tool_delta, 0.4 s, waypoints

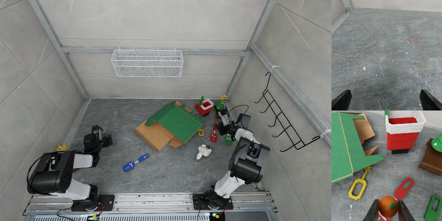R 356 770 539, -30 63 71, 92 1 39, 25. L -388 820 480, -12 47 87, 99 0 14, 94. Camera 876, 2 76 65, 100 -2 0

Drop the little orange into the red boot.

R617534581506495493496 L500500500
